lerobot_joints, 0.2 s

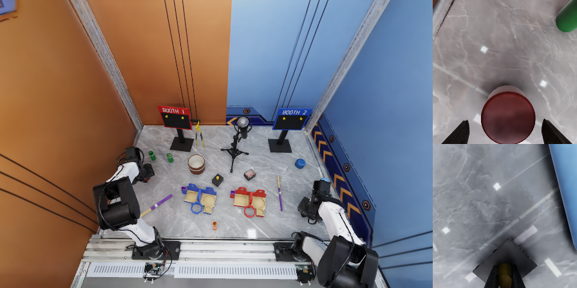R joints -21 61 26 -43 5 18, 165 -384 22, 18 -16 -97, -64 -77 1, 12. L joints 19 95 57 -30 -4 -10, 337 438 48, 33 19 -93, 50 -87 0, 72. Camera -122 41 892, 63 1 -78, 1 -100 -1
{"right_j1.pos": -21.4, "right_j2.pos": 60.7, "right_j3.pos": 26.5, "right_j4.pos": -43.2, "right_j5.pos": 5.0, "right_j6.pos": 17.7, "right_grip.pos": 13, "left_j1.pos": 19.2, "left_j2.pos": 95.3, "left_j3.pos": 56.9, "left_j4.pos": -30.1, "left_j5.pos": -4.2, "left_j6.pos": -10.0, "left_grip.pos": 77}

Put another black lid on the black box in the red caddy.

{"right_j1.pos": -21.4, "right_j2.pos": 60.7, "right_j3.pos": 26.5, "right_j4.pos": -43.2, "right_j5.pos": 5.0, "right_j6.pos": 17.7, "right_grip.pos": 3, "left_j1.pos": 19.2, "left_j2.pos": 95.3, "left_j3.pos": 56.9, "left_j4.pos": -30.1, "left_j5.pos": -4.2, "left_j6.pos": -10.0, "left_grip.pos": 76}
